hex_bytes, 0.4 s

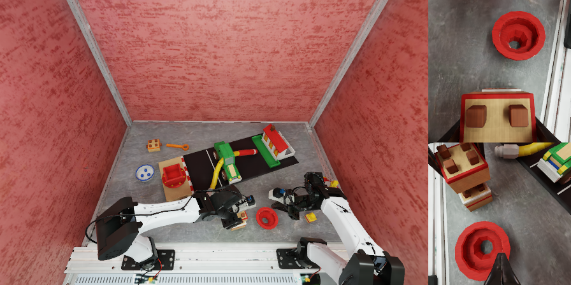R 257 780 293, -69 71 16, 22 0 97, 0. L 103 790 266, 55 82 16, 27 1 -96, 63. Camera 886, 1 78 63, 100 -1 0

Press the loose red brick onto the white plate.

800800800800800800FFF7D481F84D800800800C3C
